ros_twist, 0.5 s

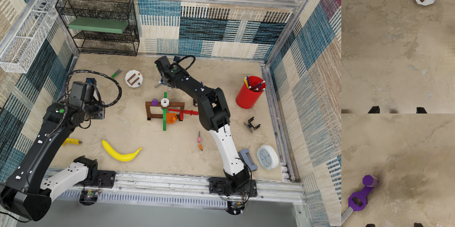R 512 -19 73, 61 -7 -79, -20 -98 -7, 33. L 234 273 219, 60 1 -80, 1 -100 0, 33. Camera -184 -28 946, 49 1 -87, 6 -100 2

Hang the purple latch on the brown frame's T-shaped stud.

right_twist: {linear: {x: 0.009, y: 0.024, z: -0.011}, angular: {x: -0.11, y: -0.07, z: 0.10}}
right_gripper: {position: 0.034}
left_twist: {linear: {x: 0.000, y: 0.000, z: -0.004}, angular: {x: 0.00, y: 0.01, z: 0.00}}
left_gripper: {position: 0.033}
